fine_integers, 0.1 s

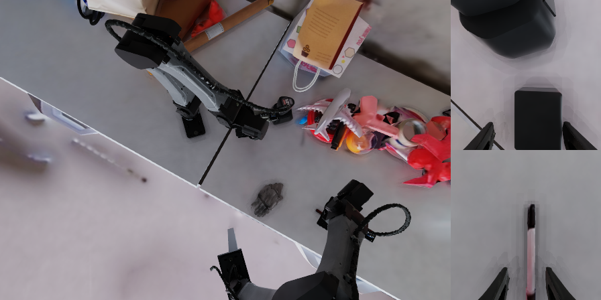R 369 -196 25, 29 -32 -90, -75 -66 -1, 41. L 204 209 25, 45 11 -89, -14 -97 -20, 70. Camera 47 3 812, 5 16 -99, 96 -28 0
36879,-19600,2450,26459,-11962,6117,4057,20400,20865,2499,-28895,2769,-6728,6957

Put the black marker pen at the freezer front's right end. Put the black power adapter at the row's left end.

36889,-20123,1324,26506,-11956,6006,3978,21095,20151,2153,-29219,2877,-7003,6916
